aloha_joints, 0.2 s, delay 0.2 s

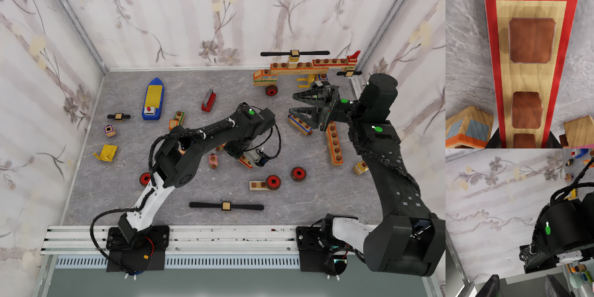R joints -3 67 54 1 -82 93, 280 -162 347, 22 97 -4, -26 2 -96, 42. L joints -53 135 114 -73 -14 74, 309 -6 36, 16 23 -96, -82 58 1, 31. Camera -127 9 879, 47 2 -88, 1 -100 -2
[-0.924, 2.364, 1.983, -1.278, -0.253, 1.287, 0.32, -0.053, 1.173, 0.949, 0.013, -1.428, 1.624, 0.44]

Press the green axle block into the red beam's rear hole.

[-0.924, 2.359, 1.985, -1.281, -0.250, 1.287, 0.51, -0.053, 1.173, 0.949, 0.013, -1.428, 1.624, 0.44]
